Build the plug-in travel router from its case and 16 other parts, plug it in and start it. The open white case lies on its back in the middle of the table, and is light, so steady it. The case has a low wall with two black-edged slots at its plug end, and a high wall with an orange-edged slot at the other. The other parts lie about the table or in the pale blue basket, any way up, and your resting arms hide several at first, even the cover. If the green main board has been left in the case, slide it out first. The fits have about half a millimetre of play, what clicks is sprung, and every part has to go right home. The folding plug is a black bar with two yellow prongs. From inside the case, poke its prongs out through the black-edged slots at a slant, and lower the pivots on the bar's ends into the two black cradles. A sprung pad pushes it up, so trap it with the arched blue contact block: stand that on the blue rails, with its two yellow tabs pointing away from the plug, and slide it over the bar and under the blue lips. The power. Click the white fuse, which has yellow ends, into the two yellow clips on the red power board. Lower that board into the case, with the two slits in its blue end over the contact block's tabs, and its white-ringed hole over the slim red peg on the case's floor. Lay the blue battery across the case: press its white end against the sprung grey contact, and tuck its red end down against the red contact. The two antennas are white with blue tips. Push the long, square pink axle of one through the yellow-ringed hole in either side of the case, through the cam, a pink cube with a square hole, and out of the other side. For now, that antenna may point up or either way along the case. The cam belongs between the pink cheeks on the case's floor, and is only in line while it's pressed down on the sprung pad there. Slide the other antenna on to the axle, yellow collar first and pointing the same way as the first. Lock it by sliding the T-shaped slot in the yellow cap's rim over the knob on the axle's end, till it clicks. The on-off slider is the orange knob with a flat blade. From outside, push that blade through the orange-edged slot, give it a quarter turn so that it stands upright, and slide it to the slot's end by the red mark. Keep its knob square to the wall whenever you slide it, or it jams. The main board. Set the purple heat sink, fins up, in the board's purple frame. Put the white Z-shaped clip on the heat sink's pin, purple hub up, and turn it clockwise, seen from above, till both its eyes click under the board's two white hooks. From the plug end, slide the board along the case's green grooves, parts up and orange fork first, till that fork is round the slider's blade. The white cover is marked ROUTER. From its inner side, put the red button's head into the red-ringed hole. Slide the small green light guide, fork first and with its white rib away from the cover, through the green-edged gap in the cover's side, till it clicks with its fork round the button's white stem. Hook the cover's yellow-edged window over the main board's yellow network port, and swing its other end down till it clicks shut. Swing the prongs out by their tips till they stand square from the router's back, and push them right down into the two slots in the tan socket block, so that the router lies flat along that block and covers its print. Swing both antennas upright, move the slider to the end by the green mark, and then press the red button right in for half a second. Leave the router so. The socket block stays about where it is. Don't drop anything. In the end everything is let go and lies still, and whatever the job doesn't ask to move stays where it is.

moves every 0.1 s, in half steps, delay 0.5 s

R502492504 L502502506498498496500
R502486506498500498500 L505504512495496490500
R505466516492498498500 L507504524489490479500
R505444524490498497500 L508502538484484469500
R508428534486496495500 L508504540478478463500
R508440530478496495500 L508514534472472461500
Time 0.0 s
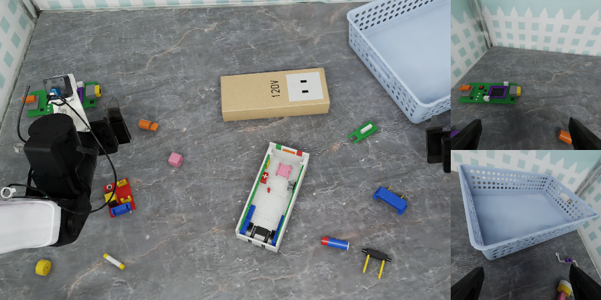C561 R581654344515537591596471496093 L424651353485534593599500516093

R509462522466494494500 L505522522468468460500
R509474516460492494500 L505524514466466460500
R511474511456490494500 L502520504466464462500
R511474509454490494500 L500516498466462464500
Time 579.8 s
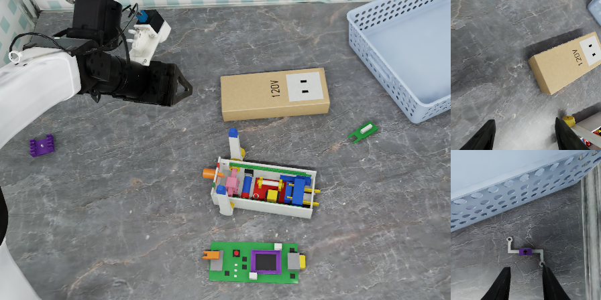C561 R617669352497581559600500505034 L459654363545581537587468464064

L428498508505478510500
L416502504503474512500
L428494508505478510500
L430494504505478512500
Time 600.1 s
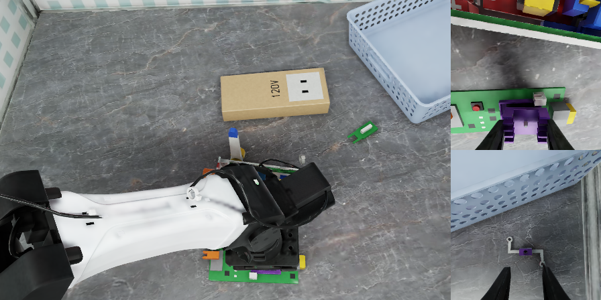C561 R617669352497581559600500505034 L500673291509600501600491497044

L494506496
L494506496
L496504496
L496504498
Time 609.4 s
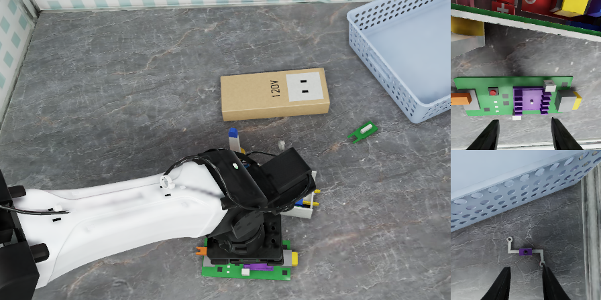C561 R617669352497581559600500505034 L494668291507600496600493497055

L504500504
L504500504
L504500502
hold
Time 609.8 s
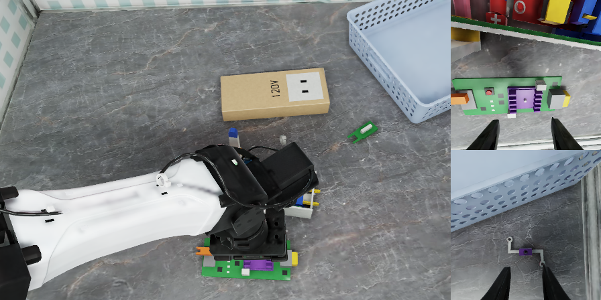C561 R617669352497581559600500505034 L495666292509600498600491497055

hold
hold
R500506504498500500495
R498512508498500500495
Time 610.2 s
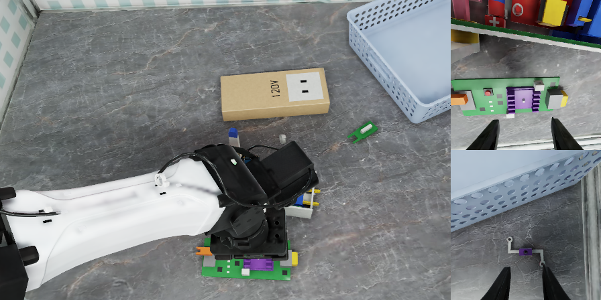C561 R617669352497581559600500505034 L496666293510599499599490497055

R499520516
R499524520
R503520524
R507510522
R509506524
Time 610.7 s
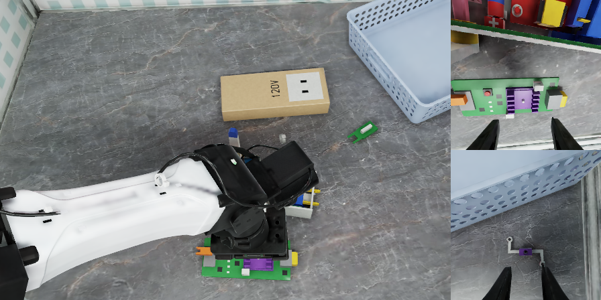C561 R617669352497581559600500505031 L496666293510599499599490497055

R509506524
R507508522
R507510520
R507510520
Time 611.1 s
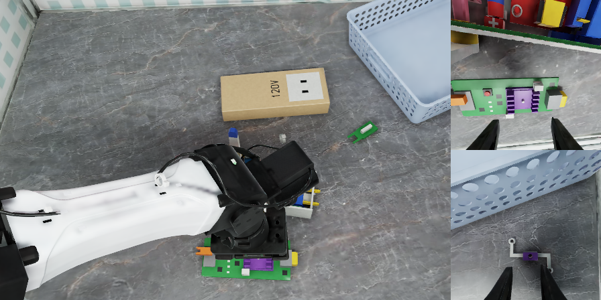C561 R616673353495582557600501507030 L496666293510599499599490497055

R507506518
R507502516
R507498512
R507498512
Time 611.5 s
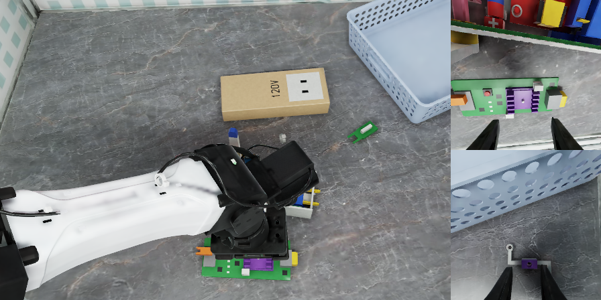C561 R616675354495582558600501507030 L496666293510599499599490497055

R507498512
R507498510
R507500510
R504500504
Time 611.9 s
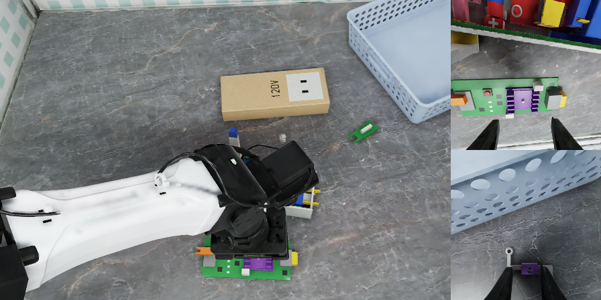C561 R616676355495582558600501507030 L496666293510599499599490497055

hold
hold
hold
hold
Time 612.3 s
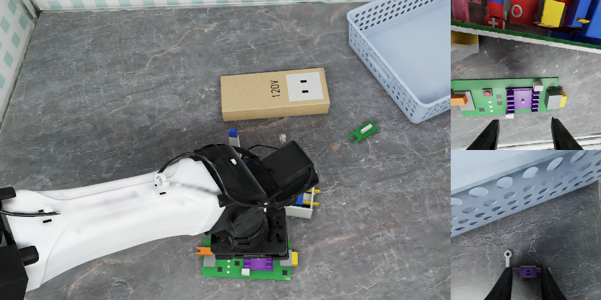C561 R616675356496581558600500506030 L496666293510599499599490497055

hold
hold
hold
R502502500
R504502500
R504502500
R504502500
R504502502
R504502502
R504500500
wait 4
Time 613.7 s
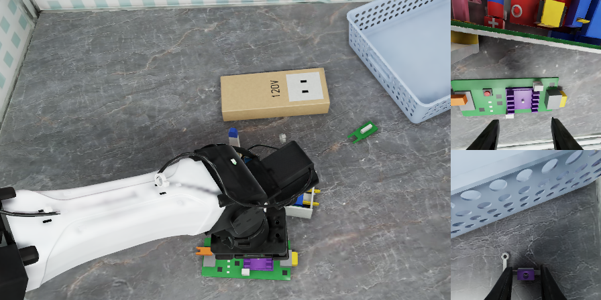C561 R617676357497581558600500505030 L496666293510599499599490497055

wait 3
R500498498502500502494 L500484502500502500533
R500498498502502502494 L500466502498504500533
R500498498502502502488 L498438504498508500517
R498500498500502502488 L490420501496510500500
R498500496500500502488 L482412499494512500500
R498500494500500502490 L472408498492518500500
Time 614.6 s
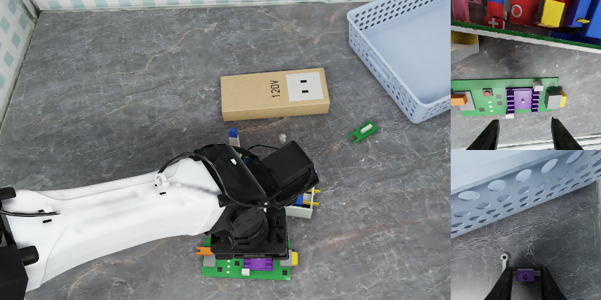C561 R617676357497581558600500505029 L496665293511599499599489497063

R498498494500500502494 L468410498490526501500
R498498494500502500494 L466422496488528501500
R497488486498502500494 L464430498488538497500
R499476476498502500504 L462436500486546495500
